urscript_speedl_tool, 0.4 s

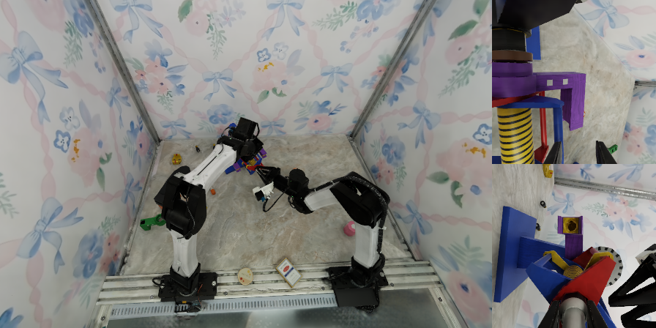R 63 711 530, -78 5 63, -13 -99 -7, 21. L 48 643 591, 38 70 60, 63 -67 39, 27. Camera 859, 1 78 62, 100 -1 0

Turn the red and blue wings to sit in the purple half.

speedl(in_tool([-0.004, 0.000, -0.002, -0.02, -0.01, 0.00]), a=5) # right
rq_move(255) # right
speedl(in_tool([0.004, 0.009, -0.004, -0.02, 0.00, 0.00]), a=5) # left
rq_move(179) # left
